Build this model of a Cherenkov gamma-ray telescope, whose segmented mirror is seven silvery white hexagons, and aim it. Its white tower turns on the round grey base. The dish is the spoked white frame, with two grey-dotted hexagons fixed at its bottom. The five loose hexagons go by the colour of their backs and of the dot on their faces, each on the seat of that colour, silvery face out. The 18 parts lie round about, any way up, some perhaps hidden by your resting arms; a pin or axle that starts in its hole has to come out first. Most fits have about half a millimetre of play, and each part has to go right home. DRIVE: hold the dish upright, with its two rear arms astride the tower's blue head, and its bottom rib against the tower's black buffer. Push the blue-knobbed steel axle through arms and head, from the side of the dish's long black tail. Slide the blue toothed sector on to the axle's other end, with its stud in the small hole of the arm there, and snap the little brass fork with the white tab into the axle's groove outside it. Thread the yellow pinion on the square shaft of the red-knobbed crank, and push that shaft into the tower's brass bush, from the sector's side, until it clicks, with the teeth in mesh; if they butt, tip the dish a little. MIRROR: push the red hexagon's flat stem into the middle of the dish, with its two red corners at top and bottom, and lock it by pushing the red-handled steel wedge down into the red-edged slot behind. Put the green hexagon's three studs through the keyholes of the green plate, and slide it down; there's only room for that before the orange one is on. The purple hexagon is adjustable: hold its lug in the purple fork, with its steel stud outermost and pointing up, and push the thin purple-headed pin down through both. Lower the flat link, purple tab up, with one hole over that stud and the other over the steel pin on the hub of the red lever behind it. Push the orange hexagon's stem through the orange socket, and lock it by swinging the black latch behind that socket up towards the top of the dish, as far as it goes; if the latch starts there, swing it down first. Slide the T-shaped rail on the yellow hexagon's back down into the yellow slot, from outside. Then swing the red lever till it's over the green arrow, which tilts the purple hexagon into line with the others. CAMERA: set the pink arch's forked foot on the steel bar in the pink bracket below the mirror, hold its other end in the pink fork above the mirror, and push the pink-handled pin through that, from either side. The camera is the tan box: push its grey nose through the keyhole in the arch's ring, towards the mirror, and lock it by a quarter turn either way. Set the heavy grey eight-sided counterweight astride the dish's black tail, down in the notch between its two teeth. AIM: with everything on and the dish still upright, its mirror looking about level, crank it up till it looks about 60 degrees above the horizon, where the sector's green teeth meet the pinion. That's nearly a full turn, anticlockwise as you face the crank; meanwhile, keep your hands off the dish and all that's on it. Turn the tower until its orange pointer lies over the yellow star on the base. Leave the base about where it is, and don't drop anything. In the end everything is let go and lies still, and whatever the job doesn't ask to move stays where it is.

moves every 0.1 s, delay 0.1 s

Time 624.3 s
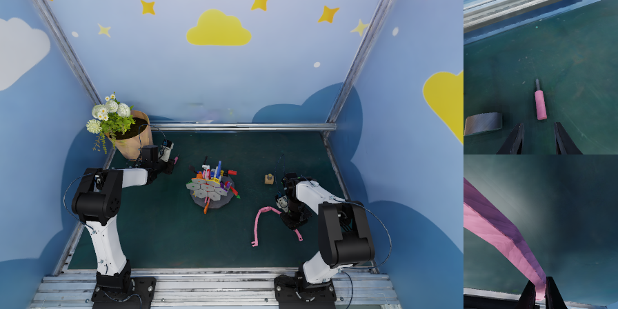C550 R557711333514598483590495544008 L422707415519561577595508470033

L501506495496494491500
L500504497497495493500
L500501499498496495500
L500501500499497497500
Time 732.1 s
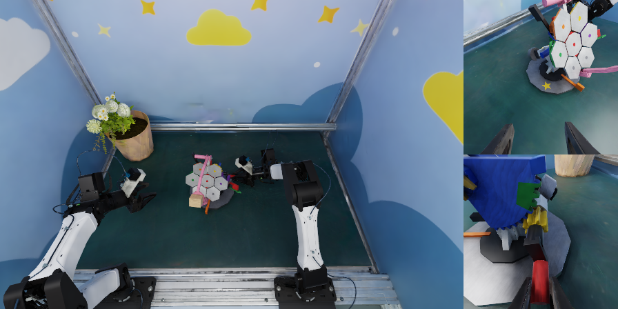C550 R495709393406533508512508599016 L422673355566547559567499426054

R504487515507502501490
R504487514507502501490
R504488511506502501490
R502490508505501502490
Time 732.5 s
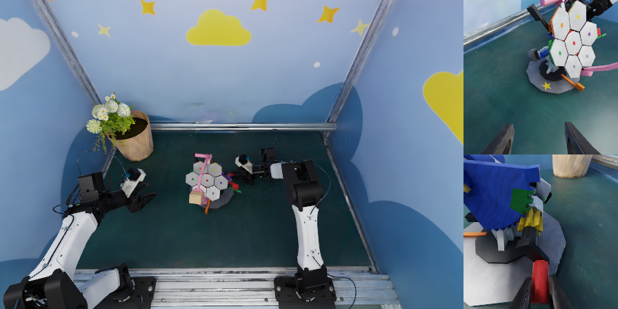C550 R496708395406534510512505599016 L422673355566547559567499426054

R501491506504501502490
R501491505503501501490
R501492503
R501493502
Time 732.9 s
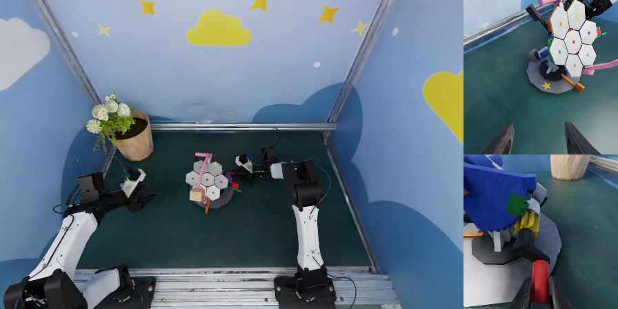C550 R496708396406533511513503599016 L422673355566547559567499426054

R501493502
R501494502
R500494501
R500494501
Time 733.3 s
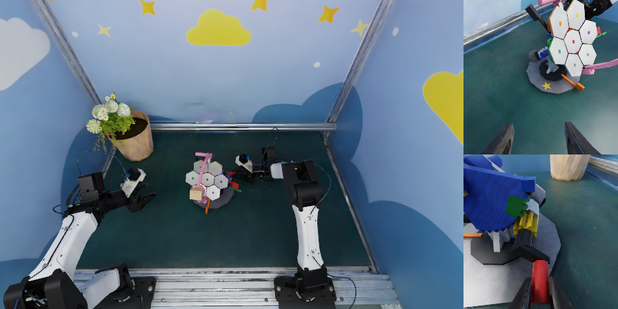C550 R496707397406533512513502599016 L422673355566547559567499426054

R500495501
R500495500
R500495500
R500495500
R501495500
R500495500
R500495500
R500495500
R498499499501497502490
R496502498501494504490
R497500500501495505490
R497500500500495505490
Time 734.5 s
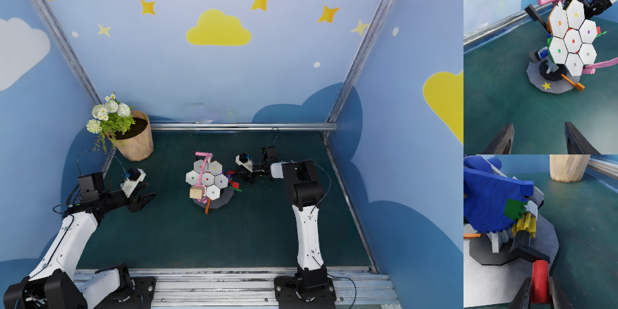C550 R496707397406532511512501599016 L422673355566547559567499426054

R498499499499497504490
R498497500499497504490
R499495501499497504490
R499492501499497505490
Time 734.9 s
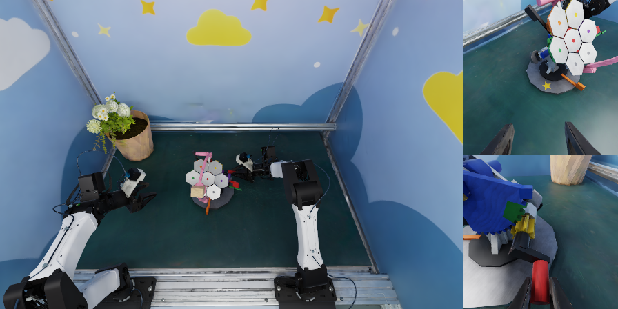C550 R496706398405530511511501599016 L422673355566547559567499426054

R499492500499497504490
R499493499499497504490
R499493499499497504490
R499494498499498504490
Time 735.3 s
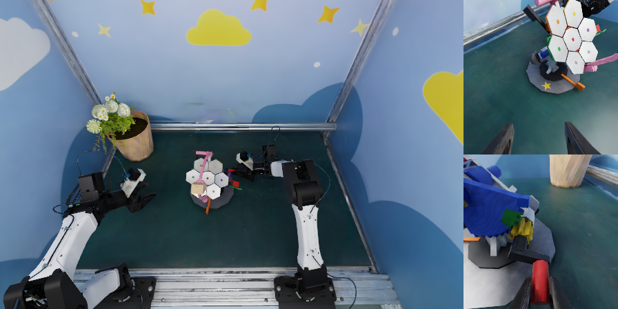C550 R496705399405529511511500599016 L422673355566547559567499426054

R499494498499498504490
R499495498499497504490
R499496498500497503490
R499495498500497503490
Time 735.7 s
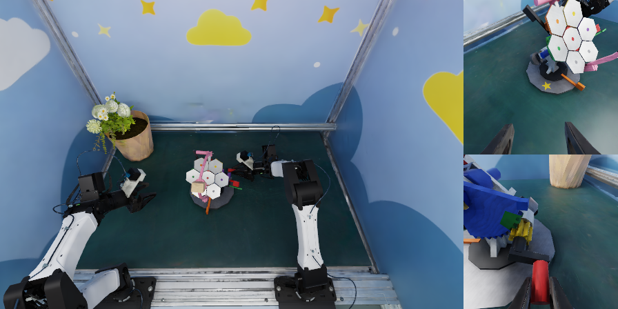C550 R496705399405529511511501599016 L422673355566547559567499426054

R499496498500497503490
R499496497500498503490
R499498497499498502490
R499498497
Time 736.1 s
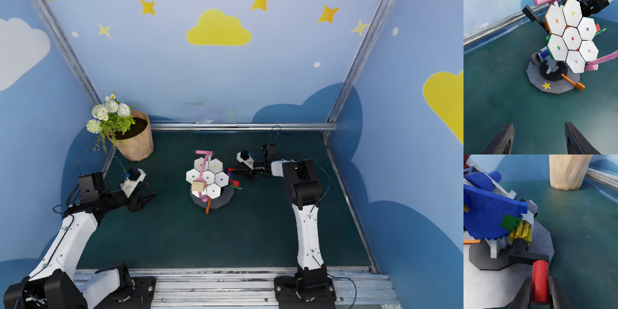C550 R496704399404528510511501599016 L422673355566547559567499426054

R499499497
R499499497
R499499497
R499499497
R499499497
R499499497
R499499497
R499499497
R498497498499498502490
R498495498499497502490
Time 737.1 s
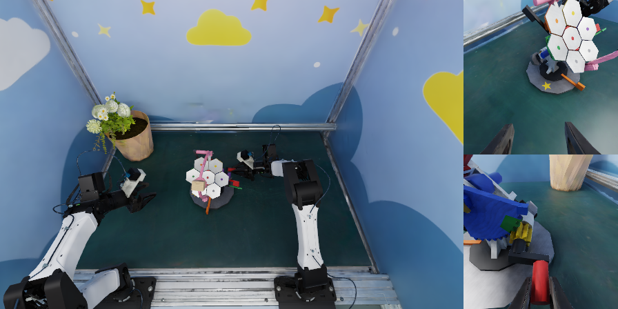C550 R496704399404527510510501599016 L422673355566547559567499426054

R498493498499497502490
R498492497500497502490
R498491496501498502490
R498490496502498503490
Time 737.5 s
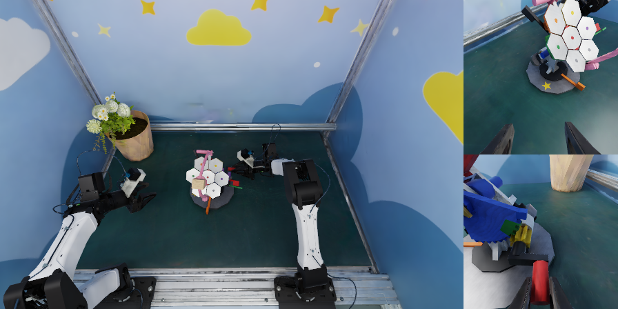C550 R496703400404526508510503599016 L422673355566547559567499426054

R499489495502498503490
R499488494502498503490
R499489494502498503490
R499489494502498502490
R499489494502498502490
R498489494502498502490
R498489494502498502490
R499490494501498502490
R500490495
R500491495
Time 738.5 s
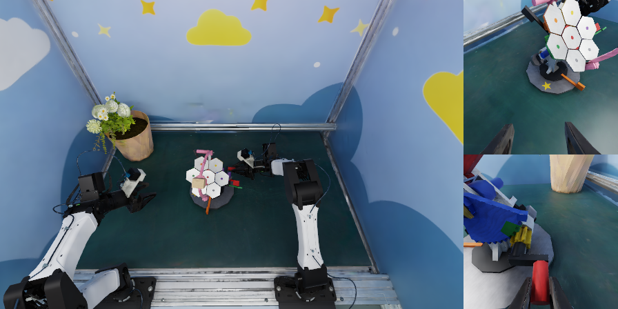C550 R496702400404526509509502600016 L422673355566547559567499426054

R499494495
R499498495
R500502496
R500503497
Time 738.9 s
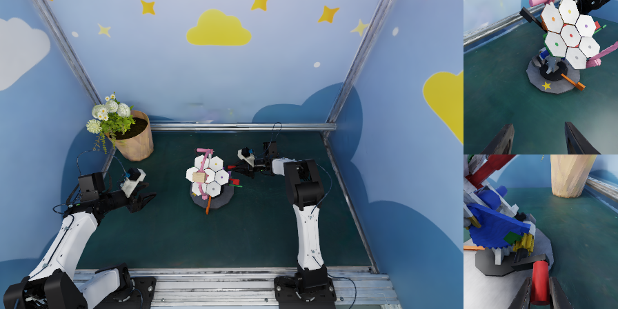C550 R496699399403524508509500600016 L422673355566547559567499426054

R500503497
R500503497
R500503497
R500503497
R500503497
R500503498
R500503498
R500503498
R500501497
R500498496499500501490
R500497494
R500495493
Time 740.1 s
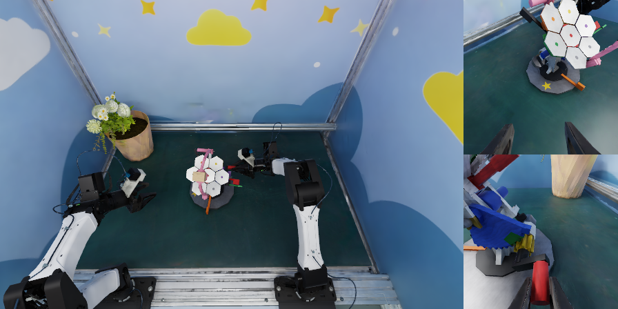C550 R496698399403524508508499600016 L422673355566547559567499426054

R499497492
R500499492
R500501494
R500503497
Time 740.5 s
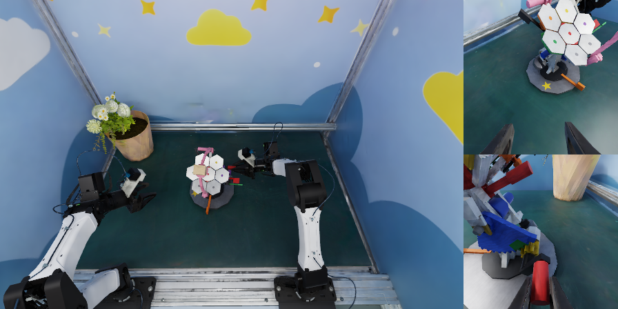C550 R496696397403523508508499600016 L422673355566547559567499426054

R500505499
R500505499
R500505499
R500505499
R500505499
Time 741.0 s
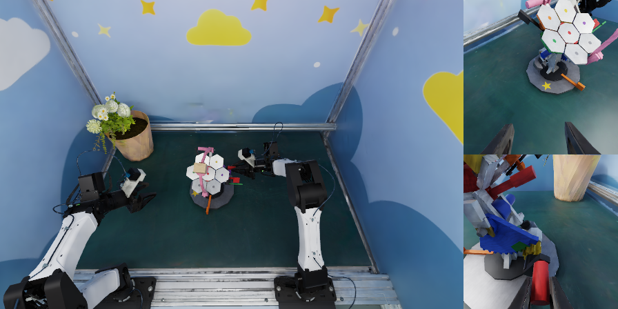C550 R496696396403523508508500600016 L422673355566547559567499426054

R500505499
R500505499
R500505500
R500504500
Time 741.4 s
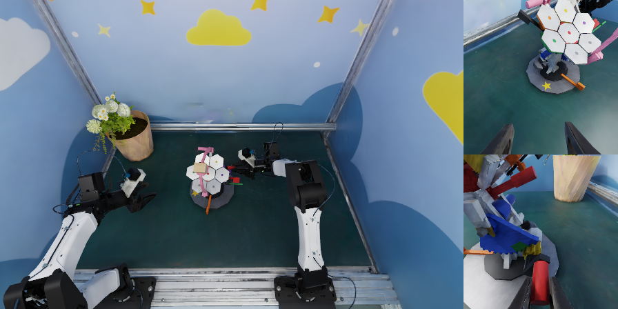C550 R496696396403523508508500600016 L422673355566547559567499426054

R500504500
R500504500
R500504502499501500490 L503504497495494500475
R499504504499502500490 L507509495489489501475
R499504504 L513521494484478502486
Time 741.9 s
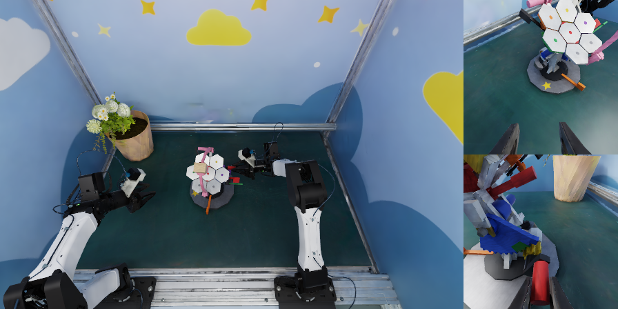C550 R496696396403523508508500600016 L423673355565548559568498427036

R499504504 L516533495480469502500
R499504504 L517542499483457499500
R499504504 L514542508488446497500
R499504504501502499516 L519532512501442494500
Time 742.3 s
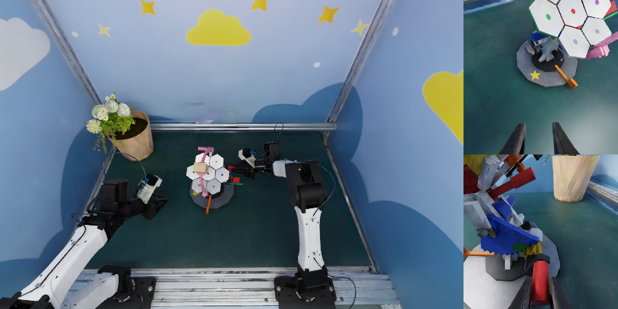C550 R496696396403522508509502600016 L435684349552562559580488442029

R499504504501502499516 L523519516512441492500
R499504505501502499513 L534511510523450491500
R500504511503505497500 L544507503529457490500
R505504510502505496500 L543505496532468491500
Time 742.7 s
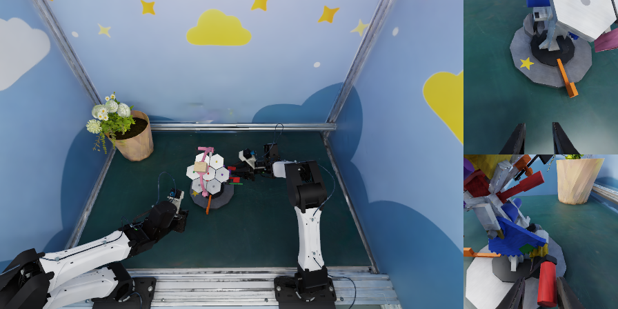C550 R495696394402519505506504600030 L452699344528564572595492470029

R511504508502504496500 L538502496532475491500
R521502506501504496500 L529496503529481491500
R528499506500505496500 L525495506524486492500
R534495510500509492500 L515492510519490494500
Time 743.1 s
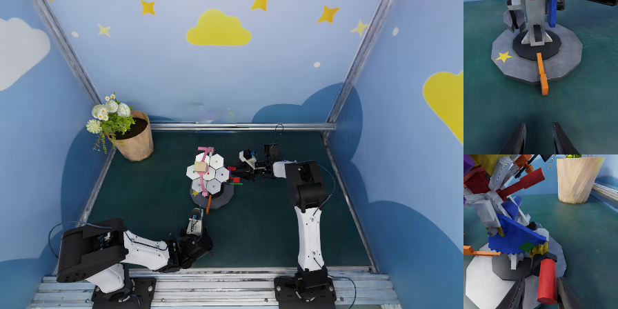C550 R497697394402520505506504600030 L466710339516547587598500482029

R534490514501513489500 L507493512515492496500
R534483514502515486500 L500493517510493498500
R535477514503517483500 L497497519507494500500
R538476511503518483500 L496496515505495500500
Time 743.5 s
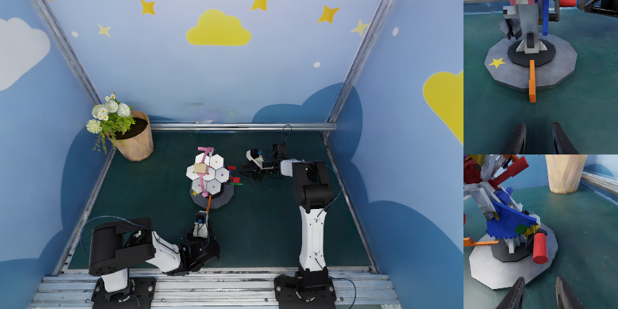C550 R507696396405528514517507598030 L470711342514538592599498486029

R541479508502518483500 L495496510505496501500
R536485506501516485500 L497496505504497501500
R531488505501514487500 L497497504503498501500
R521492504502510490500 L495498503503497502500
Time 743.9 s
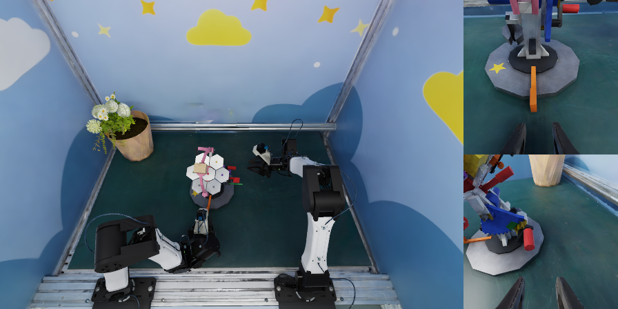C550 R515690397410536525529505596030 L470711344513536592599497487029

R515494504502507492500 L495498503503497502500
R512495504502505494500 L495499503502497502500
R511494505502505494500 L496498503502498501500
R511493505503505494500 L497498502
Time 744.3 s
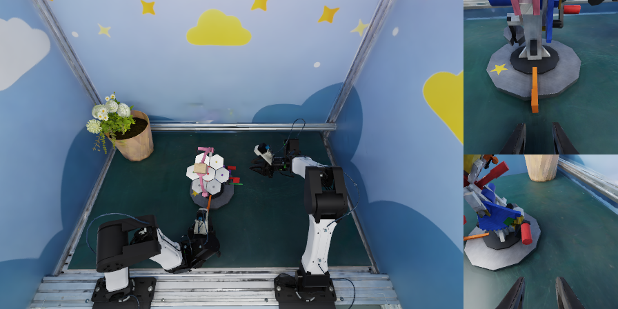C550 R516691396412539527532505595030 L470710344512535593599499488029

R511492505503505495500 L498499501
R509492505504504496500
R506494503503502497500
R502499501
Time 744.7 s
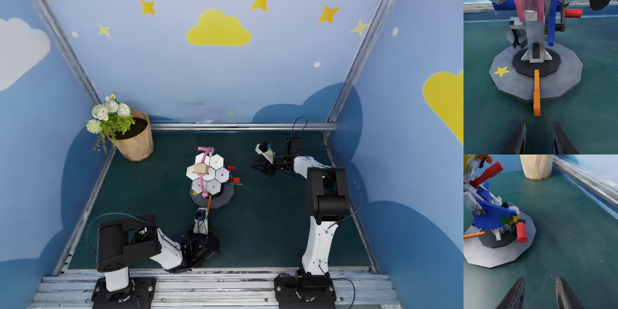C550 R519688398415542532536501593030 L470710345511533594599499489029

R500502500
hold
hold
hold
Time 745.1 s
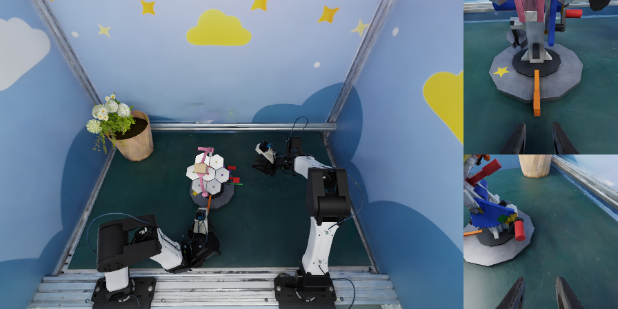C550 R519689398416543532536500593030 L470710345511533594599499489029

hold
L501503507
L502504513
L505504516
L509501512500503498500
L513499510500504497500
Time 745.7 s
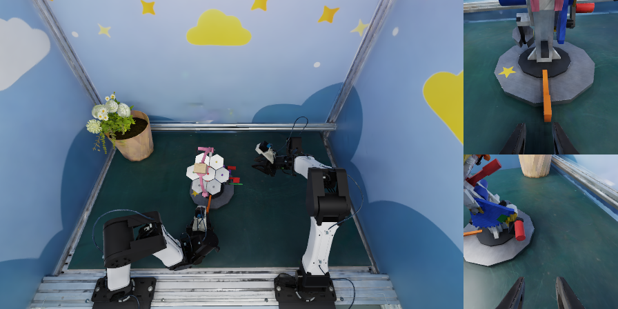C550 R519689398416543532536500593030 L467712348507534594600502492029

L513499509500504497500
L512500510500503497500
L512500508500503497500
L511500508500502497500
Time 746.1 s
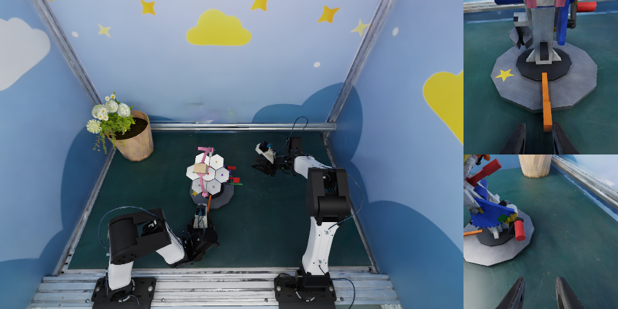C550 R519689398416543532536500593030 L468713351508533594600502491029

L510500508499502497500
L510499508499502497500
L509499506499502497500
L510499503499503497500
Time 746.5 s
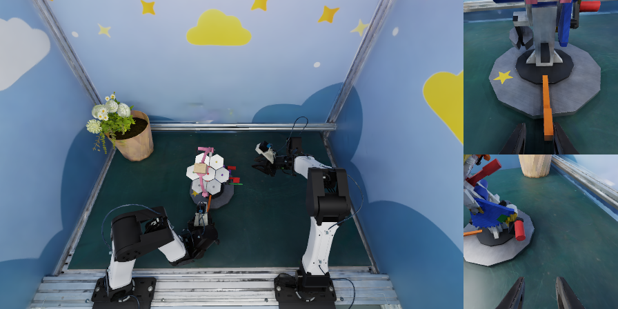C550 R519689398416543532536500593030 L468714353507534594600502492029

L510499501500503498500
L510498501500503498500
L509498501500503498500
L508498501500502498500
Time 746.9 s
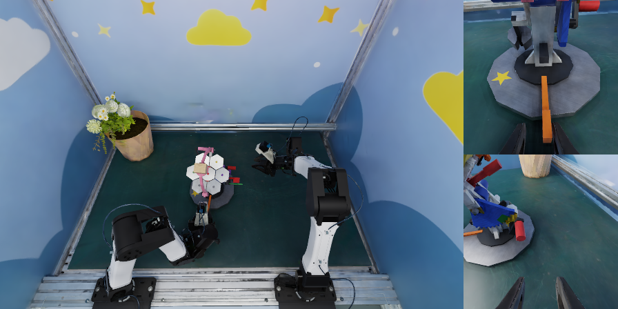C550 R519689398416543532536500593030 L469714353508534594600501491029

L506499501
L503499500
hold
hold
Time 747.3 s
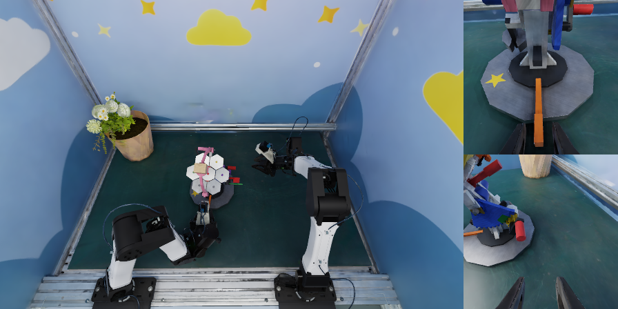C550 R519689398415543532536500593030 L470713354510533594599500490029

hold
L500500499499500500472
L499500500499500500472
L499501500499500500490
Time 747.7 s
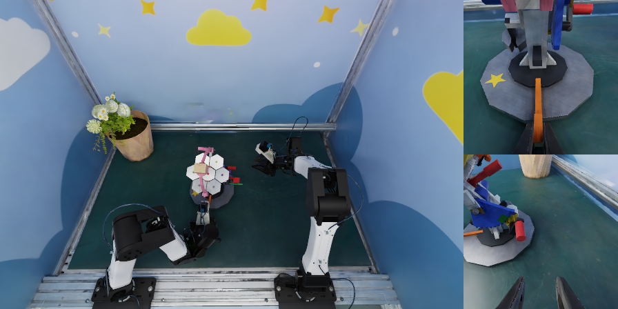C550 R519689398415543532536500593030 L470713354510533594599500490010

L499501499500500500493
L500500499500500500493
L500500499500500500493
L499501500
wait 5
L500499500500502499493
L500498500500505499493
L499496501501510498493
L498494501502514498493
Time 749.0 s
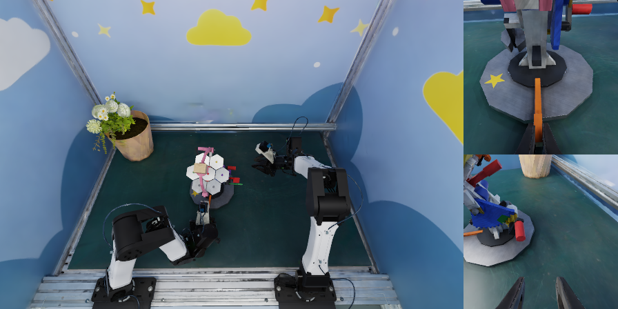C550 R519689398415543532536500593030 L470713354513533593599500487008

L497494501501518498493
L497494501501521498493
L496494501501522499493
L495495501501522499493
